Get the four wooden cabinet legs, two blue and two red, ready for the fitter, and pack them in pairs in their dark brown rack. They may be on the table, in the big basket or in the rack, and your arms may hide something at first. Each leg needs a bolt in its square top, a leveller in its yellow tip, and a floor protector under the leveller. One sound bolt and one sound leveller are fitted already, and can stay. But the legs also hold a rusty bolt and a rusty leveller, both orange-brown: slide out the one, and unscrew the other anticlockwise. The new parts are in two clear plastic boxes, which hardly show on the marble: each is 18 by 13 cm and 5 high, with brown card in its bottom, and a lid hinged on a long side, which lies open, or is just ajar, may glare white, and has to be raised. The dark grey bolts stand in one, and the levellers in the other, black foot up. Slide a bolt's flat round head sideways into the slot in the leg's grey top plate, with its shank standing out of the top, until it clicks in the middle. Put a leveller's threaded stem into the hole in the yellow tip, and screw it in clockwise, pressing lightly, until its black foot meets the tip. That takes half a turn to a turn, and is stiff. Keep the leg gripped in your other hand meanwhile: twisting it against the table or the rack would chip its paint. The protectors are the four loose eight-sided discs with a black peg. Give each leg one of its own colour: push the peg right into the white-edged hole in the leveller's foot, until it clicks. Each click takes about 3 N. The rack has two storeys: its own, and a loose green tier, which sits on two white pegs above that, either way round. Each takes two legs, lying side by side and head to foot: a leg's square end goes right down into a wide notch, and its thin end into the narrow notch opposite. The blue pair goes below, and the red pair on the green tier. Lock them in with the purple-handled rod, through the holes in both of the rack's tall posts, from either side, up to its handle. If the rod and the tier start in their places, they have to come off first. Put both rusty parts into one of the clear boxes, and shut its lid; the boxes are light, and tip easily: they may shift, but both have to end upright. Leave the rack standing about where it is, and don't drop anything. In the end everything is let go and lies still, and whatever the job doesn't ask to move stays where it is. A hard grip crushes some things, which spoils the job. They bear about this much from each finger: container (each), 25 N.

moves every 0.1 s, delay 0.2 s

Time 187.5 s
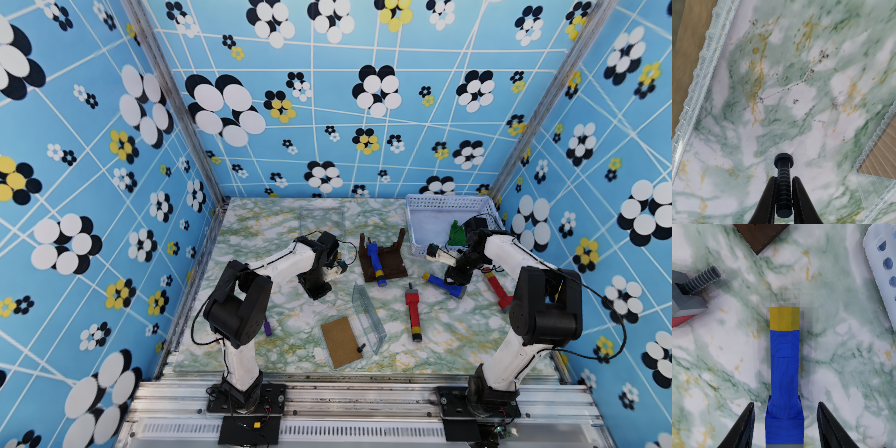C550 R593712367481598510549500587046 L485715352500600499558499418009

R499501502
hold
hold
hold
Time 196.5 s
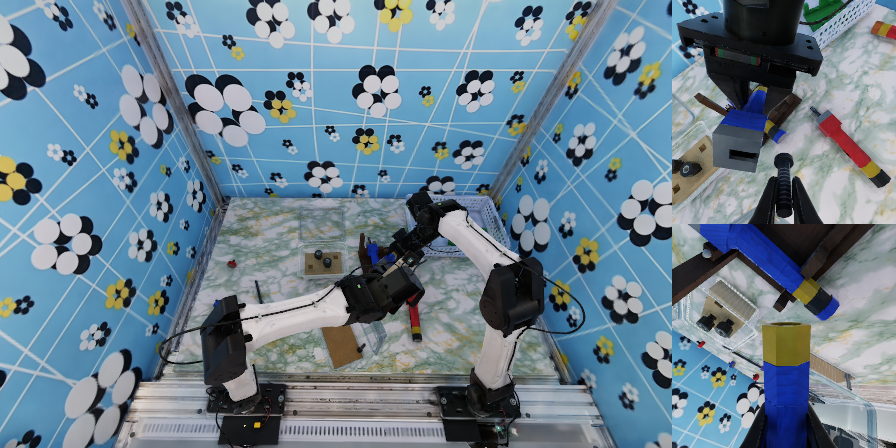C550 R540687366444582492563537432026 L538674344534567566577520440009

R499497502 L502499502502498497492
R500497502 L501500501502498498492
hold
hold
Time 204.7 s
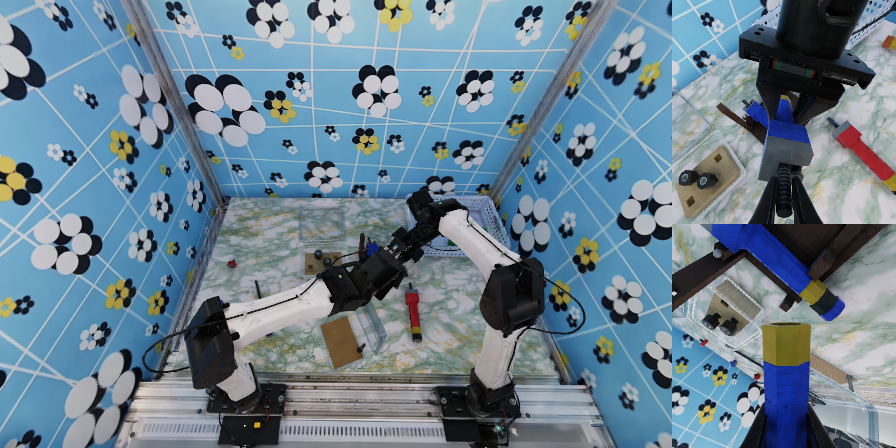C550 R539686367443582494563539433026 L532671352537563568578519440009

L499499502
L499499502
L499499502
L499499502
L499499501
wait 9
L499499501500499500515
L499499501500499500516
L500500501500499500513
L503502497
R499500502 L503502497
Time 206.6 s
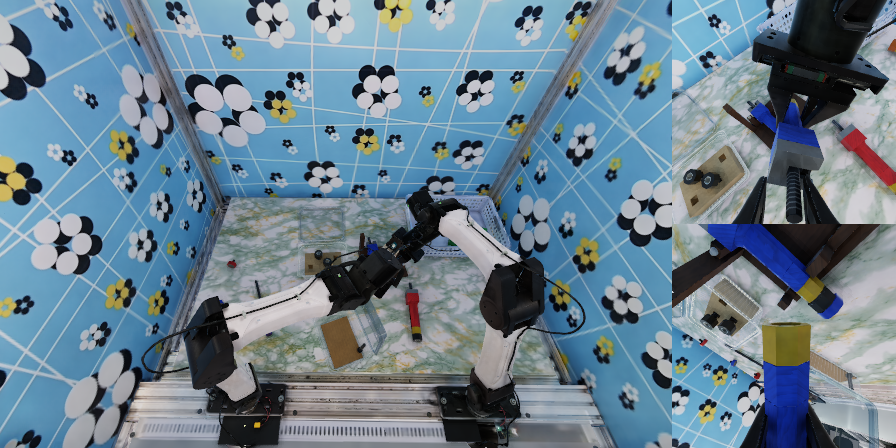C550 R540686367443582493563538432026 L531670353536562570579520442024

L503502497
L501498493
L498495488
L493485478
R500500502 L487477468498502501500
R500501503 L483471465498504504500
R500501503 L483471466497506507500
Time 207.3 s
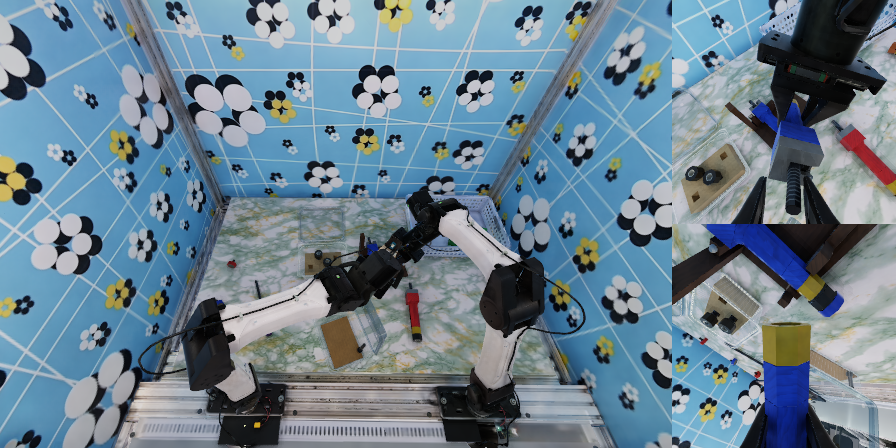C550 R539686366443581492563538432026 L529667350535561571580519443024

R500501503 L484479477496510514500
R500501503 L485490484494513521500
R500501503 L483502494493515527507
R500501502 L484510499491517530507
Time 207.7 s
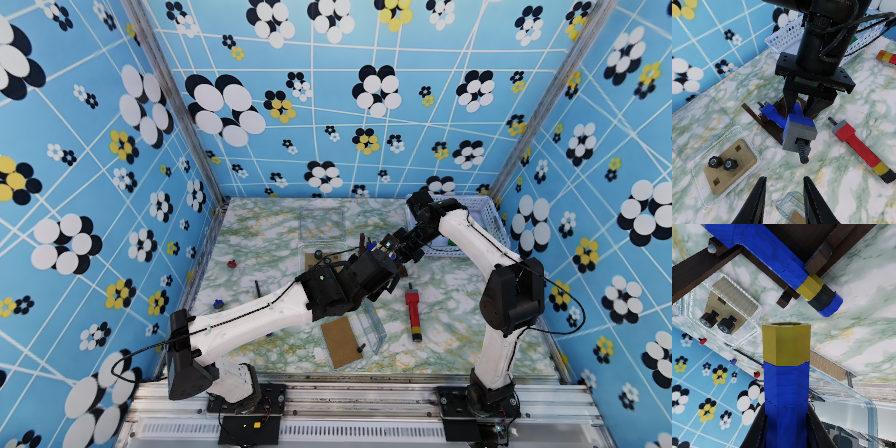C550 R540686366443582493563538432026 L524654345535561571577524441024

L482523506488518532507
L483529507486520533500
L482531508484521532506
L483530509483521530500
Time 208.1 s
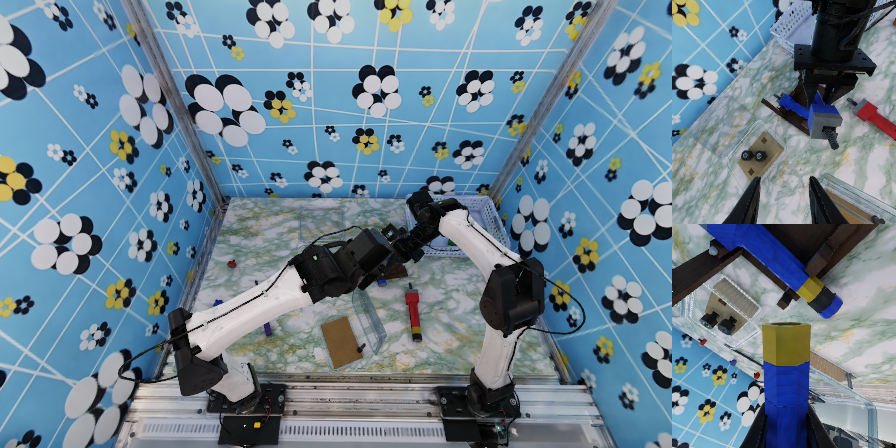C550 R540686367443582493563538432026 L517651350525570567565539435033

L483533510482522528505
L482536511480523526500
L482540512478523524505
L483540513477523522500
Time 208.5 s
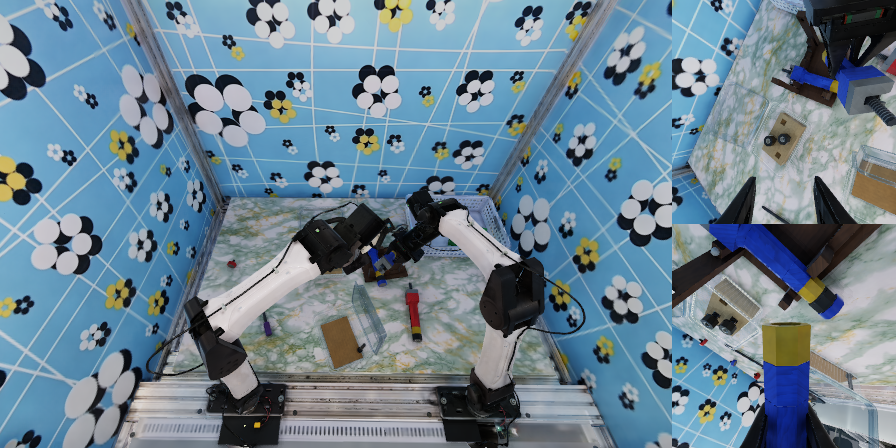C550 R540686367443582493563538432026 L509656359512581557546546424040

L492534504480520516500
L494535502479520513500
L493537503478521511500
L495534503479518509500
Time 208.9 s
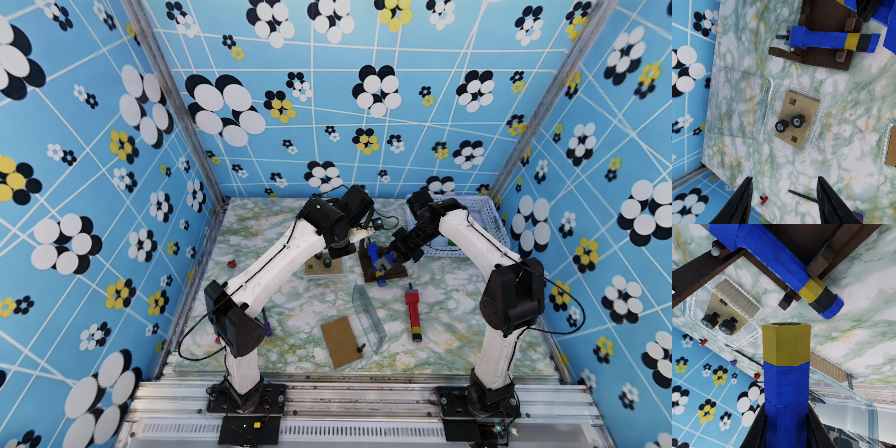C550 R540686367443582493563538432026 L502663367502589545528543414043

L492540506478518508500
L494543504477520507500
L496541502478519505500
L496545502478519503500
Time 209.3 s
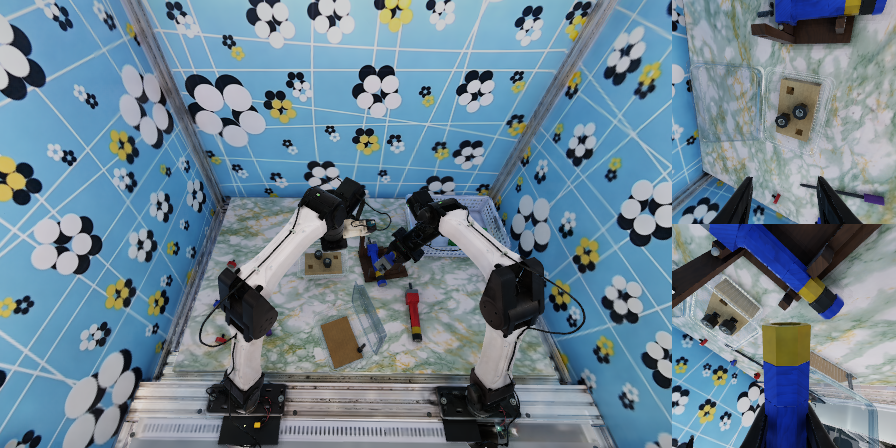C550 R540686367443582493563538432026 L497672375498595532512532406043

L498548501478519502500
L500549500477519501500
L502549498479518500500
L504546494480516498500
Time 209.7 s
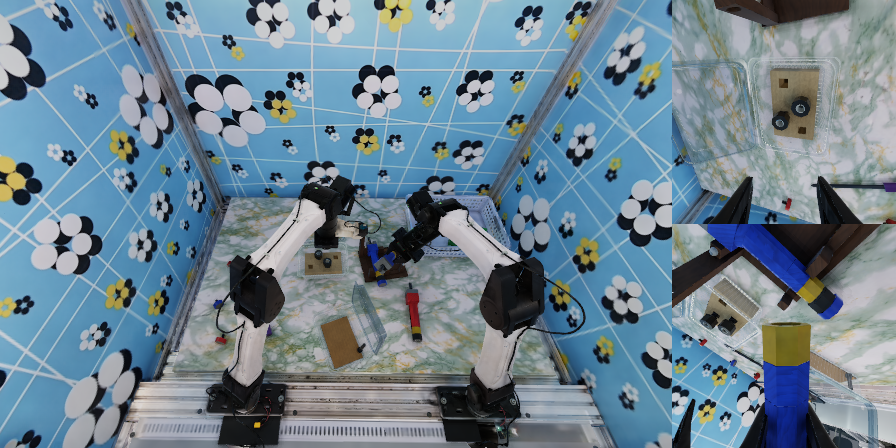C550 R540686367443582493563538432026 L492681380496597522501522402043

L507540489482515497500
L508537488484513496500
L508536487484511497500
L508534486485509497500
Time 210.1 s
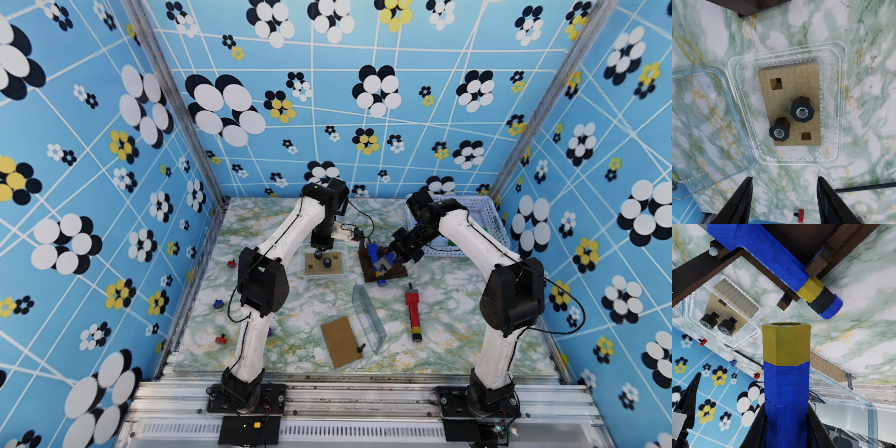C550 R540686367443582493563538432026 L491689383496599515490514402043

L508531486485507497500
L509529485486506497500
L508529484486506496500
L508529484486506497500
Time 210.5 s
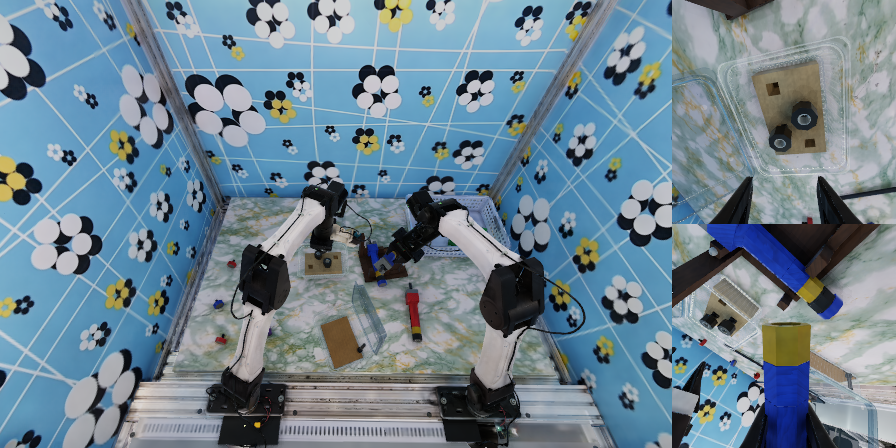C550 R540686367443582493563538432026 L491694385496599512485512402043

L508529483485506497500
L508527483486505497500
L508524483487504496500
L508520482487503496500
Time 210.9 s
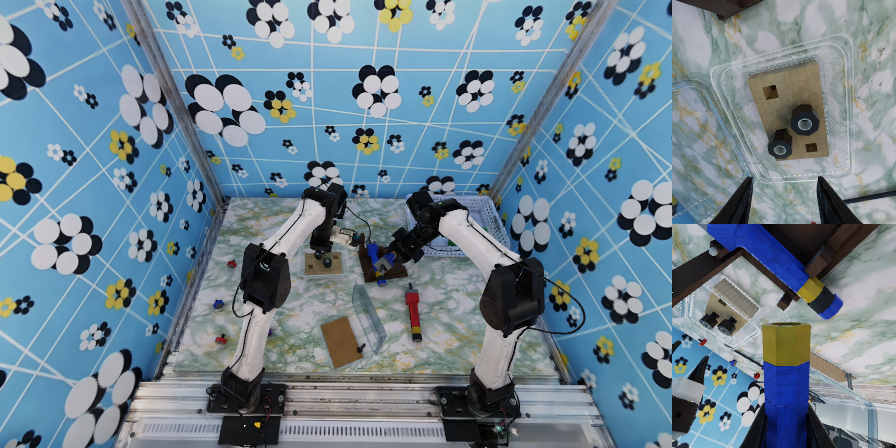C550 R540686367443582493563538432026 L490697385496599510483509402043

L508518482488503496500
L508517482488503497500
L508517482488503497500
L507516483488503497500
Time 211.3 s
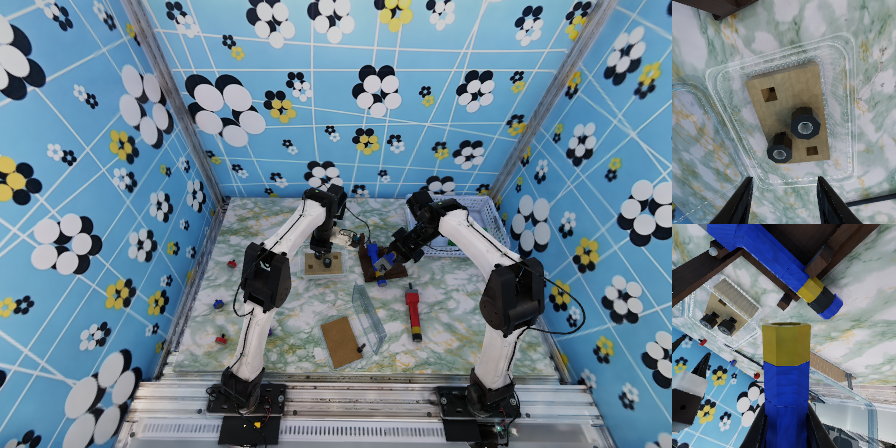C550 R540686367443582493563538432026 L491698385497599510482509402043

L506513485490502498500
L505507489494501498500
L503501493497501499500
L502498497
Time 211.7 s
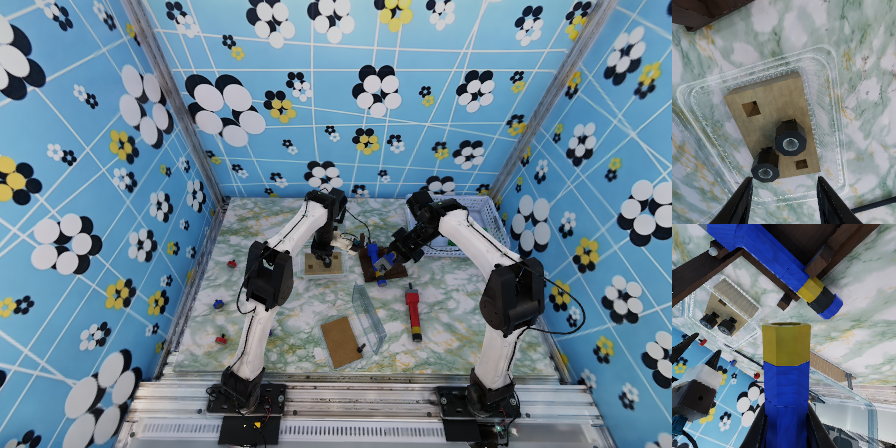C550 R540686367443582493563538432026 L492702381499600500481500402043

L501497500
L500497501
L500496503
L500497503
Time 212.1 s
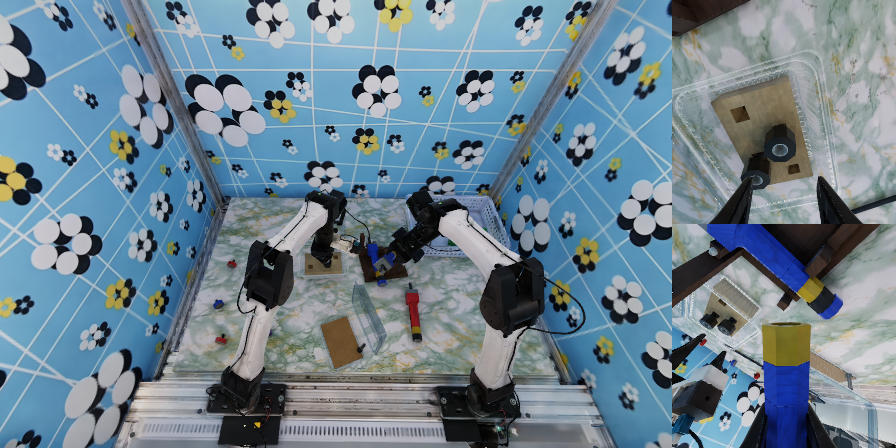C550 R540686367443582493563538432026 L492702380499600498480498402043

L500497503
L501497503
L501497503
L500497502
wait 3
